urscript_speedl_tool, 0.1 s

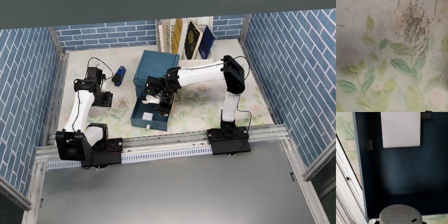R -24 1025 800, -15 98 14, 23 -10 97, 32. L -305 996 824, 3 90 43, 100 0 -8, 59. Camera 1150, 0 79 61, 100 0 0

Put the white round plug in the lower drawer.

speedl(in_tool([0.012, 0.084, 0.144, 0.07, 0.09, 0.12]), a=5) # right
rq_move(197) # right
speedl(in_tool([0.000, 0.000, 0.000, 0.00, 0.00, 0.00]), a=5) # left
rq_move(93) # left
